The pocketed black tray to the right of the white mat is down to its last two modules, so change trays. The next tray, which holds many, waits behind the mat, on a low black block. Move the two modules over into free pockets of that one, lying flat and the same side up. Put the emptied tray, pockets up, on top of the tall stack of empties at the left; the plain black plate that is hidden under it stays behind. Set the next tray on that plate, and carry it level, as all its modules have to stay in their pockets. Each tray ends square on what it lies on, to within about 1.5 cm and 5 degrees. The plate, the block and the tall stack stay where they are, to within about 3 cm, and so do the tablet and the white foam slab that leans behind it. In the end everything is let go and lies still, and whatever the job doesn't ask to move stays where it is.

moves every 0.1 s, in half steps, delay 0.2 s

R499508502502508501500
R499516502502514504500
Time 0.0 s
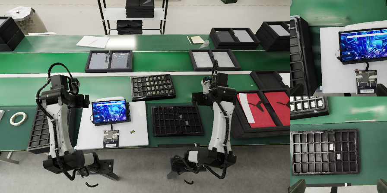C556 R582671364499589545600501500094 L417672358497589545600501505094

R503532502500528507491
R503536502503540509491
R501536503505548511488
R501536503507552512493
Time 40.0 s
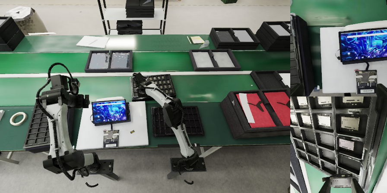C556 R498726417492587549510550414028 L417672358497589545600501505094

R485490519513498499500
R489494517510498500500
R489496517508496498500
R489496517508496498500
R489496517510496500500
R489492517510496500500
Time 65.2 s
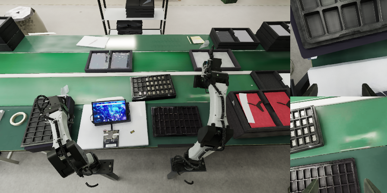C556 R586671394506583556599500489060 L386708337468595503503497600058

L429472519518490510500
L423470518518488510500
L402470513519482511500
L424472516517488511500
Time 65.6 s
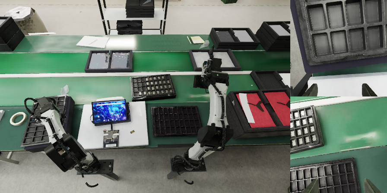C556 R586671394506583556599500489060 L375708336468595502494496600058

L426480517517492511500
L423486518515494510500
L412490515515492510500
L432484519515496510500
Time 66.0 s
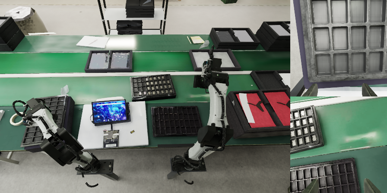C556 R586671394506583556599500489060 L365709335469595500486495599058

L445486523514500512500
L450488524514504512500
L448494523512502511500
L452492521512502511500
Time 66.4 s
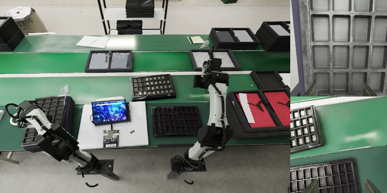C556 R586671394506583556599500489060 L358712335469595499483495598058

L457486521512502511500
L458480522514502512500
L461478522514502512500
L472480517509502511500
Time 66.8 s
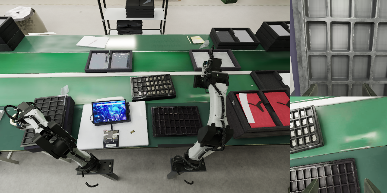C556 R586671394506583556599500489060 L354716335471596499483496598058

L481480514508500510500
L486482510506500509500
L490484508504498508500
L490484508504498508500
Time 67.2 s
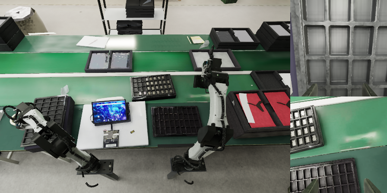C556 R586671394506583556599500489060 L354716335471596499483496598058

L490484508504498508500
L488484507504500508500
L488484507504500508500
L489484505504500508500
L490484508504498508500
L490484508504498508500
L488484507504498508500
L489484505504498508500
L489484505504498508500
L488484507504500508500
L488484507504500508500
L488484507504500508500
L490484508504498508500
L490484508504498508500
L488484507504500508500
L489484505504498508500
L489484505504498508500
L490484508504500508500
L489484505504500508500
L489484505504500508500
L489484505504498508500
L490484508504498508500
L490484508504498508500
L488484507504500508500
L485488504503500507500
L481492504501502506500
L476496503
L474496502499502504500
L476496503
L478492504
L481490504503502507500
L481490504503502507500
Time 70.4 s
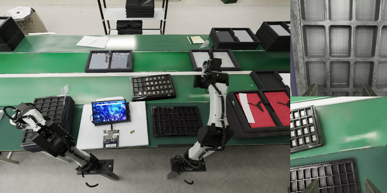C556 R586671394506583556599500489060 L353718335472596498483498599058

L481490504503500507500
L481490504503500507500
L481488504503500507500
L481486504503500507500
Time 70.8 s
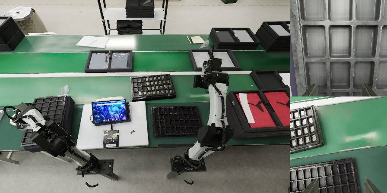C556 R586671394506583556599500489060 L353718335473596497484498599058

L481486504503500507500
L482486502503500507500
L482488502503500507500
L483488503503500507500
L483488503503500507500
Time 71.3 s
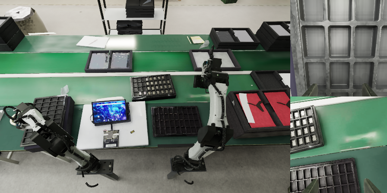C556 R586671394506583556599500489060 L353718335473596498484498599058

L483488503503500507500
L483488503503500507500
L483488503503500507500
L484488502503500507500
L487492501
L493494500
L494496501
L496496499
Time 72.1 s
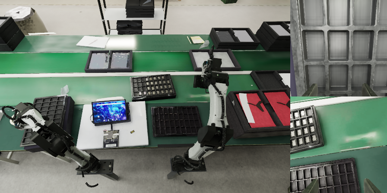C556 R586671394506583556599500489060 L351717335471596499484497599058

L496496499
L496496499
L496496499
L497496501
L497496501
L497496501
L497496501
L493504500498500499500
L490512500
L493524500496500495500
L498532499494500491500
L501536498492500490500
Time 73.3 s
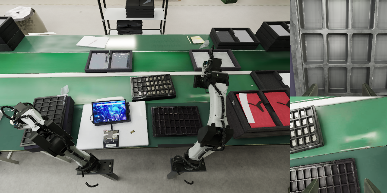C556 R586671394506583556599500489060 L350718335471596498484497599058

L502536497492500490500
L505534496492500490500
L505530496494500491500
L502524497496500492500
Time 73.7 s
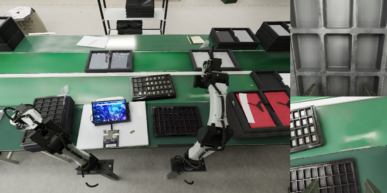C556 R586671394506583556599500489060 L350724335476597495484501599058

L505526496496500492500
L509532494494500491500
L513538492493500488500
L513542492492500487500
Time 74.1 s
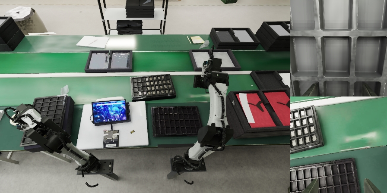C556 R586671394506583556599500489060 L349725335476597495484501599058

L514546490490500486500
L517546490490500486482
L519548486491500484482
L523546487490500483475
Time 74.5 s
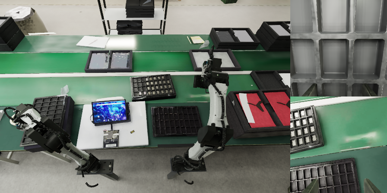C556 R586671394506583556599500489060 L348725336475597495484501599051

L500500500500500500500
L500500500500500500504
hold
hold
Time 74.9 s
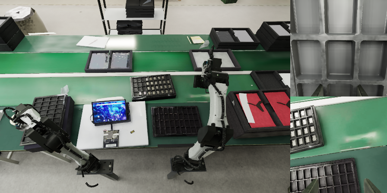C556 R586671394506583556599500489060 L347724336475597495484501599040

hold
hold
hold
L501500498
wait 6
L500500500500500500483
L500502500500500500483
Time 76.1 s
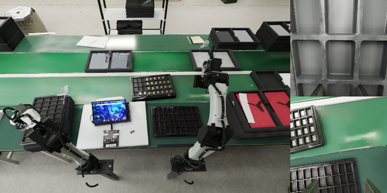C556 R586671394506583556599500489060 L347724336475597495484501599042

L500502500500500500486
L500502500500500500486
L500496500500500500486
L502488501
L514492493498498499490
L528496488
L540498484498496499490
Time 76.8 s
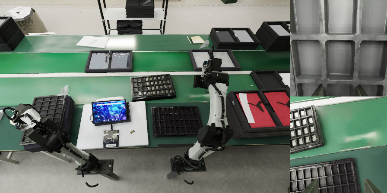C556 R586671394506583556599500489060 L347724336475597495484501599040

L550496480
L552494480500494500490
L551494479500494500490
L548494482501494503490
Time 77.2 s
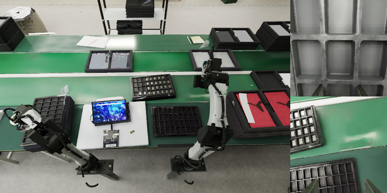C556 R586671394506583556599500489060 L350724334475597494483501598040

L547496484501494503490
L537496489
L533496491
L531498490501498503490
